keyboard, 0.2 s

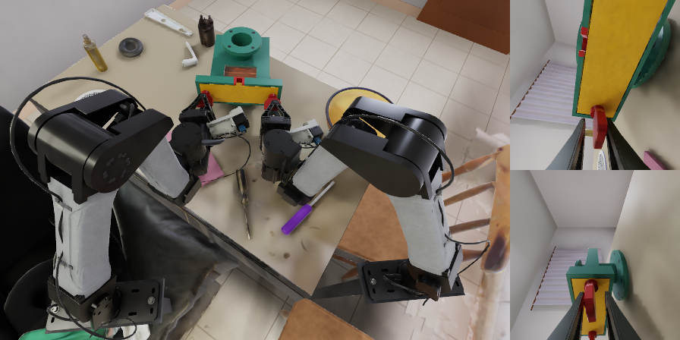R 69 513 445, 4 2 100, 1 100 -2, 29. L -106 505 452, 3 0 100, 22 98 -1, 28. Camera 605, 4 89 46, 100 -4 0

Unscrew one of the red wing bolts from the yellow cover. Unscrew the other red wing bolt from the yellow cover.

R> r1 x29 L> f1 x28
